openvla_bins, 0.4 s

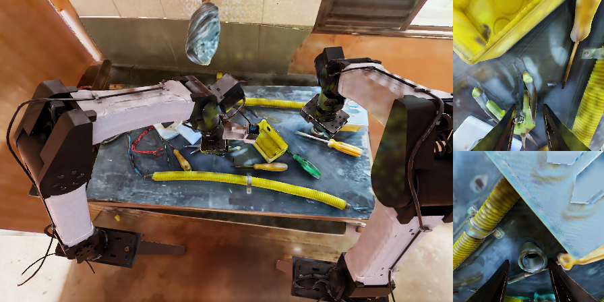R 268 -71 678, 16 31 94, 66 67 -34, 61. L -13 -11 678, 22 41 89, -5 91 -41, 43. Camera 638, -6 -40 -91

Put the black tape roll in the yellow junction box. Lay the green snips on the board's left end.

128 128 129 128 128 128 164 128 128 128 128 128 128 114
